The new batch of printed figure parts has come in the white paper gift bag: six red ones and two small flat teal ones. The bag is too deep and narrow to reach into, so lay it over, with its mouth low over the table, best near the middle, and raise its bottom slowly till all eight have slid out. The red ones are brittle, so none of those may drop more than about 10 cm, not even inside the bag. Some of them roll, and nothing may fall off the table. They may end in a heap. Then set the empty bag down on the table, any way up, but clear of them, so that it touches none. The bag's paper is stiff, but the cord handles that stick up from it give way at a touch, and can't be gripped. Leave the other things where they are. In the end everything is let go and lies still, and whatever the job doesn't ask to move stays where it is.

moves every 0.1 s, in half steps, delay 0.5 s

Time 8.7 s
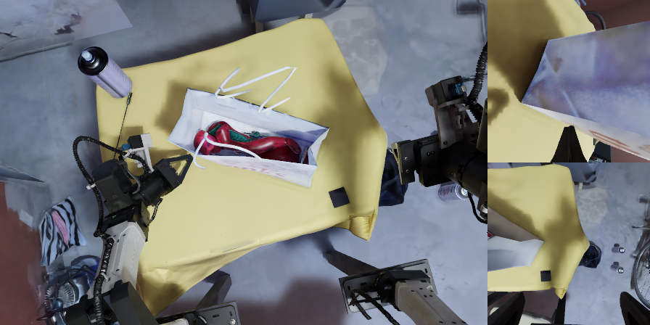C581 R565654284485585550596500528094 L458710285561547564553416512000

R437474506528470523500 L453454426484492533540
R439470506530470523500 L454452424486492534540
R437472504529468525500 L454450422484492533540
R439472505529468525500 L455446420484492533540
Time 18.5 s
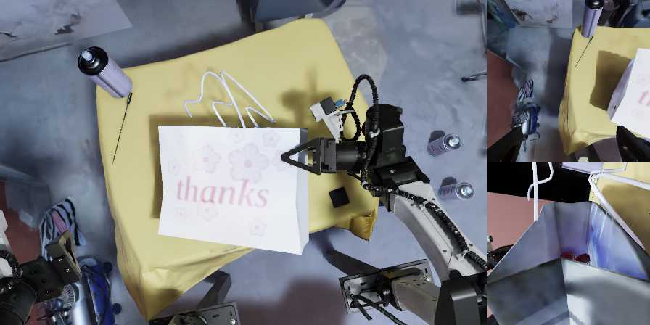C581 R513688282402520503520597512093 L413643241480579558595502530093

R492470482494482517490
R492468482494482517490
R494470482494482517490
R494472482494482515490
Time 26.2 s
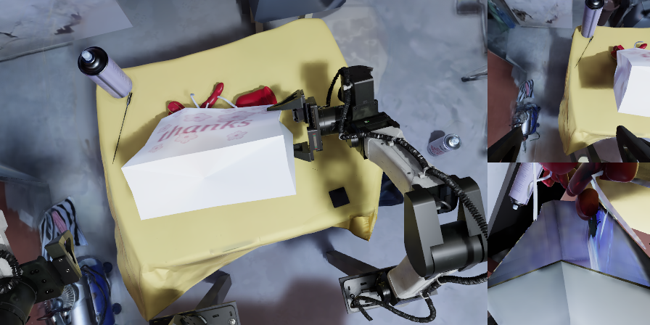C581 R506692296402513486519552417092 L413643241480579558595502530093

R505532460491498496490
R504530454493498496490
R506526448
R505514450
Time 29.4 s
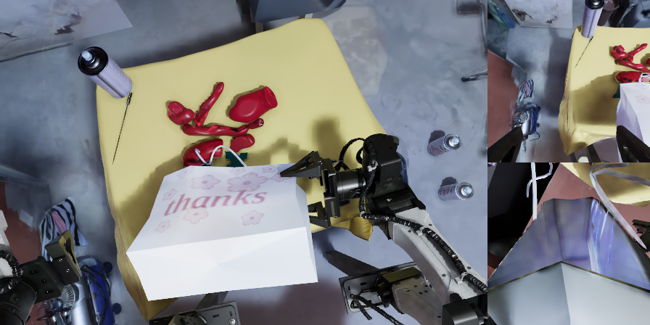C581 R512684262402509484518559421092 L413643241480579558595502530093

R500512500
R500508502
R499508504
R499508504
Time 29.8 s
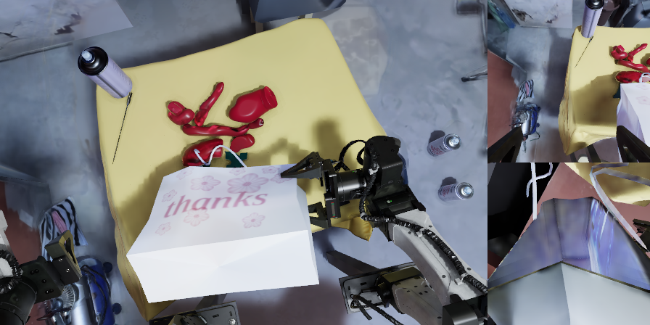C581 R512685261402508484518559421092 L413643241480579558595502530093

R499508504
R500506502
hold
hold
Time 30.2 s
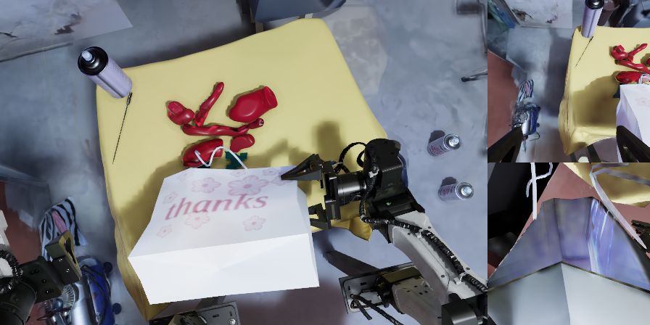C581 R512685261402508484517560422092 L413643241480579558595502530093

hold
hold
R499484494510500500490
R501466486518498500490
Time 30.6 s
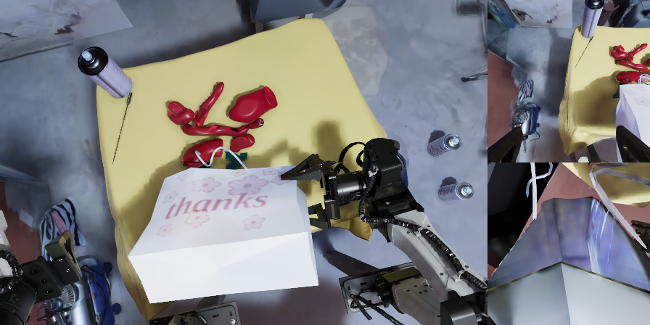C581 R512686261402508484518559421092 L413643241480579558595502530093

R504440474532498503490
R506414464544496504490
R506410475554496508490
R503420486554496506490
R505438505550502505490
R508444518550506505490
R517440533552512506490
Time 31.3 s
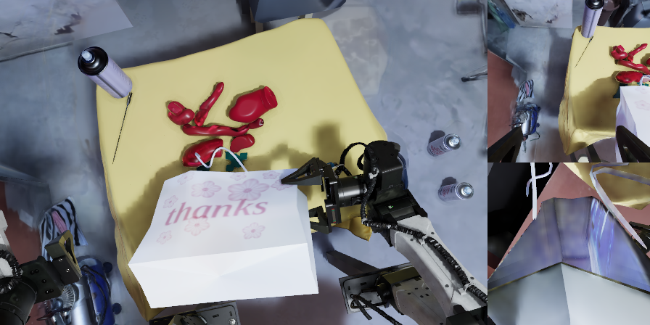C581 R513681257402510484518568429092 L413643241480579558595502530093

R523432544556516507490
R532430557556522505490
R538430560557524503490
R542432559557526501490
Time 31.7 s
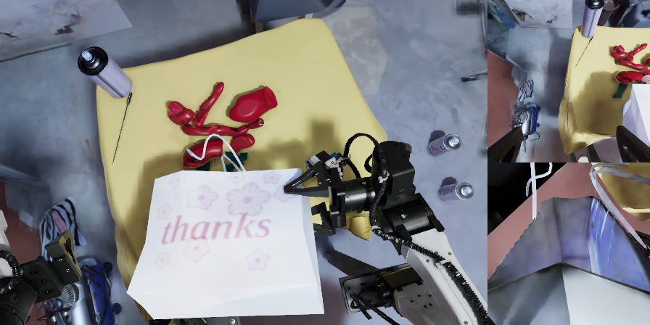C581 R513673257402510485517584448092 L413643241480579558595502530093

R544434557558526499490
R542440551558524497490
R539442544559524495490
R532446538560522491490
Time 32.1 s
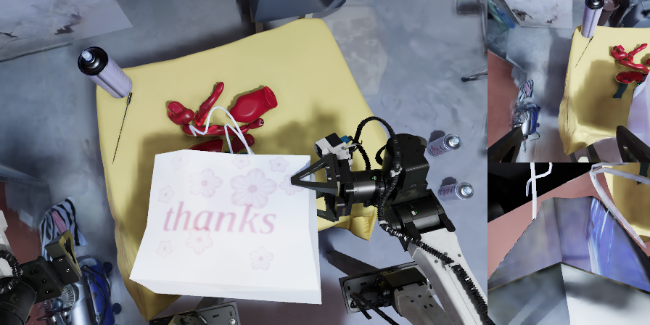C581 R516666264401510496511594468092 L413643241480579558595502530093

R529446533562524488490
R527442533565526486490
R528440531563528484490
R530438531561530483490
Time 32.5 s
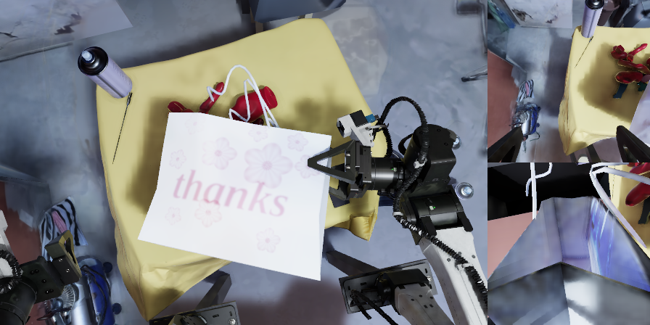C581 R522662273401510510509599489092 L413643241480579558595502530093

R531436534562532481490
R534434532562534479490
R536432533562534479490
R539430534563536477490
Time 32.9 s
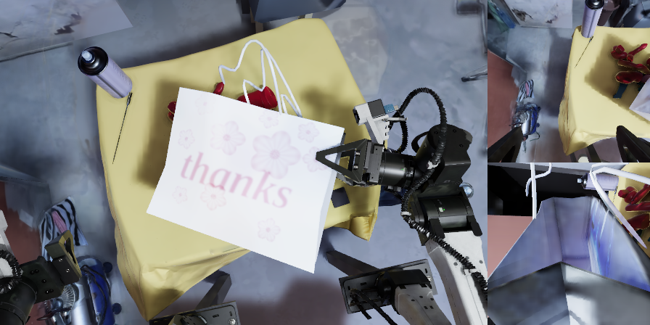C581 R525659277403512522515598511092 L413643241480579558595502530093

R542430532561538477490
R544428533561538475490
R546424531561538475490
R548422532562540473490
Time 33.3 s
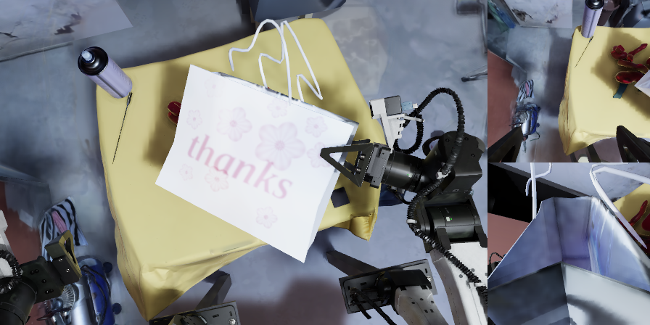C581 R528656281408514536526592530092 L413643241480579558595502530093

R550422532562540471490
R551422530562542469490
R551420530562542469490
R549422528561542467490
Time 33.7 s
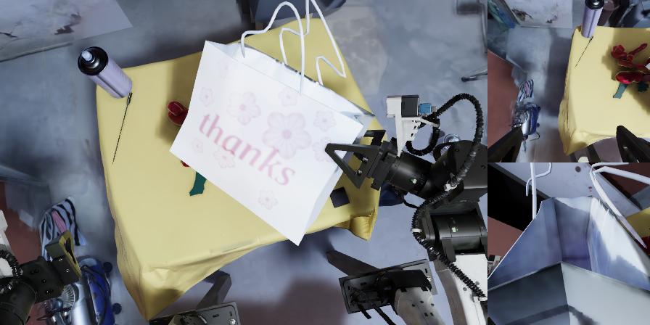C581 R532654285415515550540580544092 L413643241480579558595502530093

R549422526561542465490
R548424523559542464490
R545426521560542462490
R543430518558540462490
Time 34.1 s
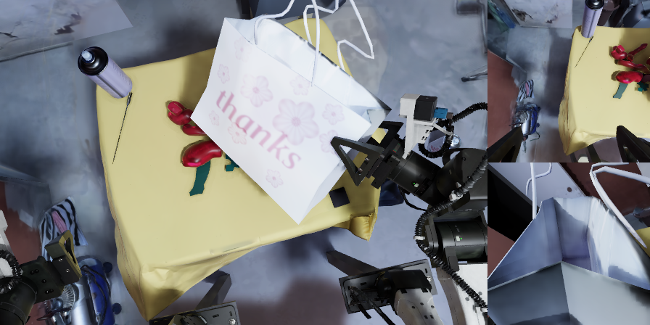C581 R537652289425516564557565551092 L413643241480579558595502530093

R545434517556542462490
R549438518556542462490
R550438516558542460490
R547438517562540461490
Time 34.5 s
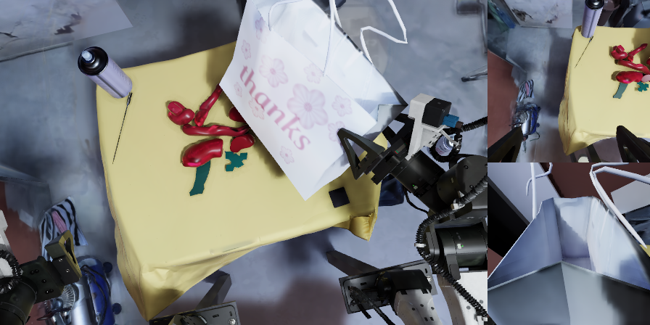C581 R541651292437516576573545551092 L413643241480579558595502530093

R545434517568538464490
R539450511566532472490
R534464506566528480490
R528450502560522489490
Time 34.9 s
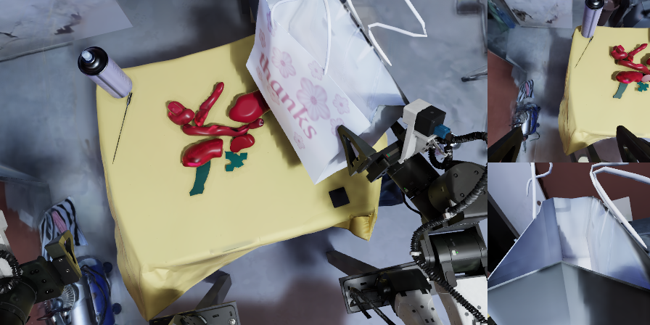C581 R544653294449518584585523547092 L413643241480579558595502530093

R522448501552516498490
R518442504546512504490
R516444504541510507490
R515460506536510506490
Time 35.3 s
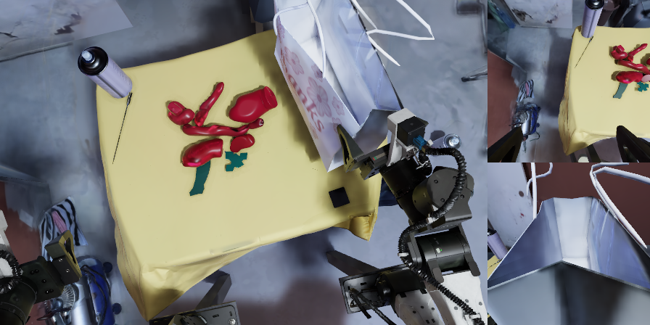C581 R546663296459517590591502541092 L413643241480579558595502530093

R515470507534510506490
R514474509532510505490
R514470509530510505490
R514458511530510505490
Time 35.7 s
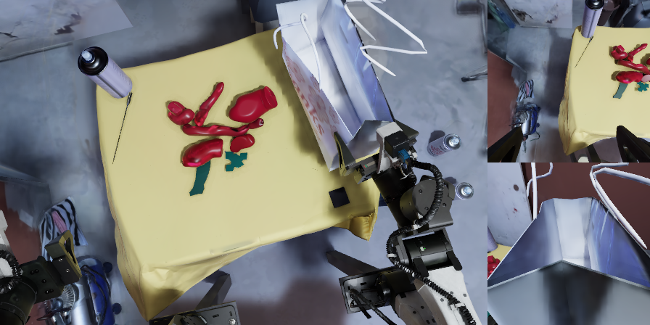C581 R546672295460514591592497540092 L413643241480579558595502530093

R514460511528510504490
R514472509520510503490
R514486509514510501490
R515500507506510499490
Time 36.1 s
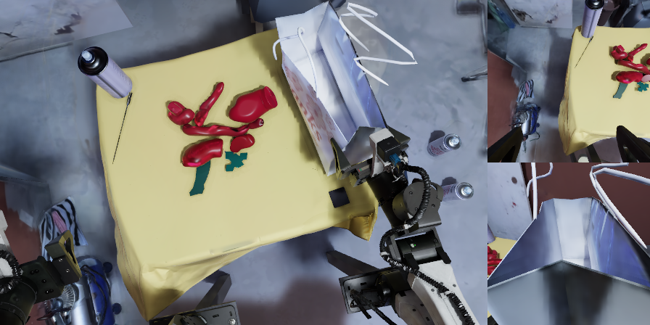C581 R547681295461516591591498540092 L413643241480579558595502530093

R515514506500510498490
R516516504497510497514
R516520502495510497500
R518528492487510495500
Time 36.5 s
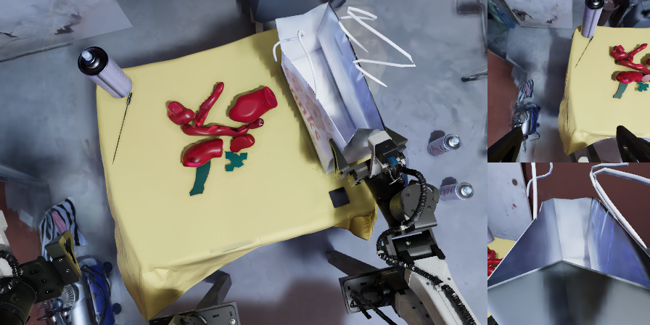C581 R546683295460513591592497540092 L413643241480579558595502530093

R521532482481508494500
R524522467477508493500
R528508457477506493500
R528488449479502495500
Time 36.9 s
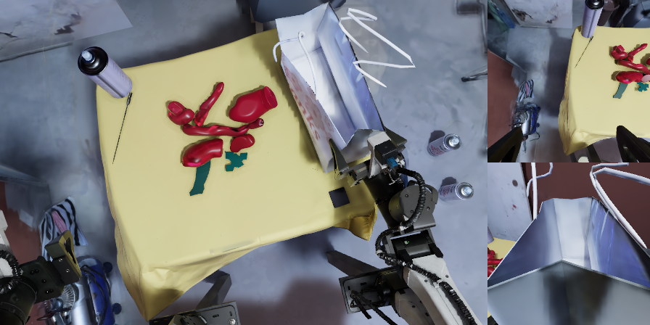C581 R547684295461513591592497540093 L413643241480579558595502530093

R525470446480498497500
R522438448494498501500
R522416450507498504500
R516442465506500501500
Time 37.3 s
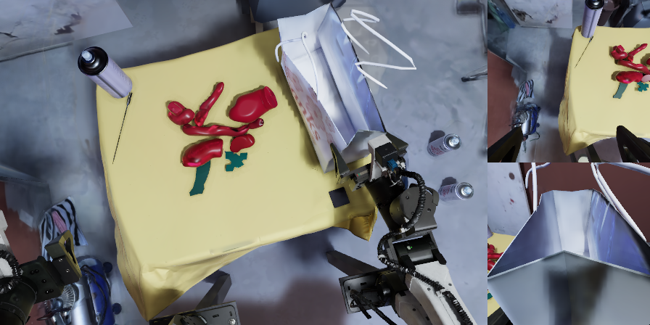C581 R548685291462519590592498539094 L413643241480579558595502530093

R513472480
R508490494
R511494498
R512484501502506498500
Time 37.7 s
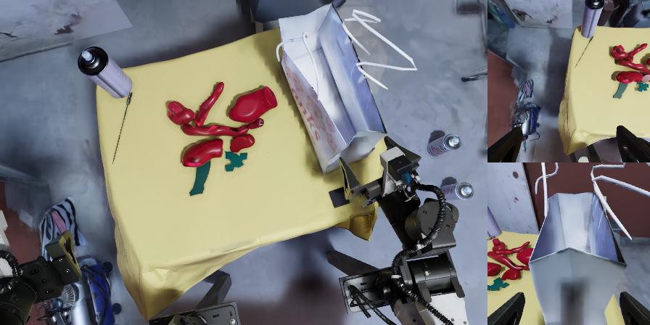C581 R551676283459519589591500541094 L413643241480579558595502530093

R512480501504506499500
R512480503504506499500
R510482502504506499500
R508488502
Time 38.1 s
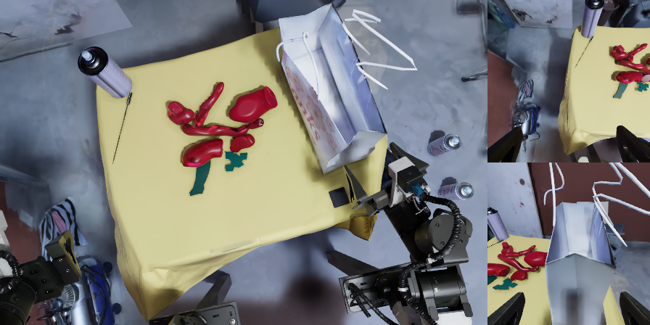C581 R551674280458519588590501543094 L413643241480579558595502530093

R506494501
R504498501
R504500501
R504500501
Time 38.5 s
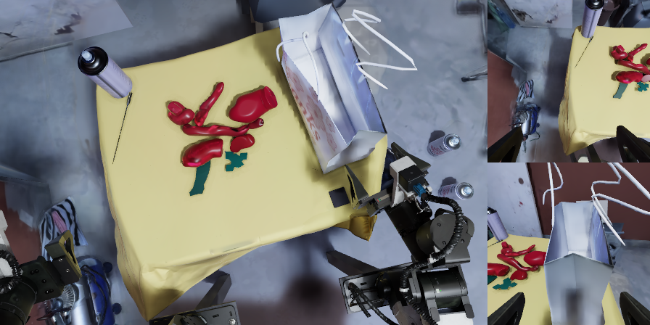C581 R551672280458519589591501542094 L413643241480579558595502530093

hold
hold
hold
hold
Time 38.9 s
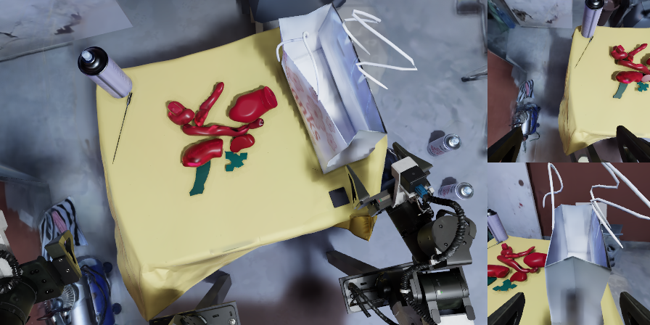C581 R552672280459518589591500542094 L413643241480579558595502530093

hold
hold
hold
hold
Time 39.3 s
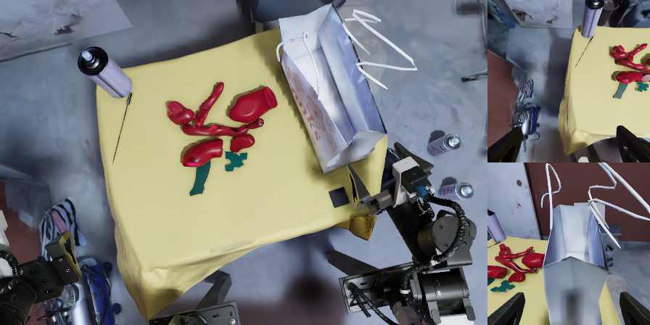C581 R552671280460518590591500541094 L413643241480579558595502530093

hold
hold
hold
hold
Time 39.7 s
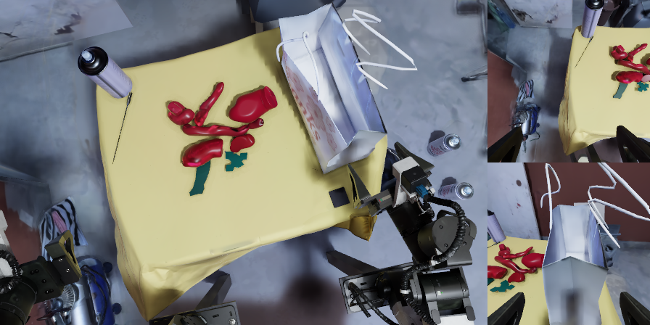C581 R552671280460518590591500541094 L413643241480579558595502530093

hold
hold
hold
hold
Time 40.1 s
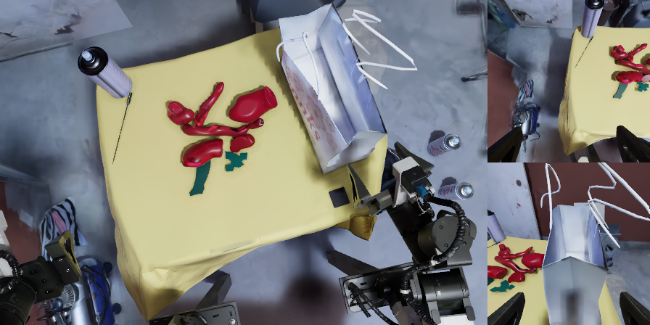C581 R552671280460518590591500541094 L413643241480579558595502530093

done
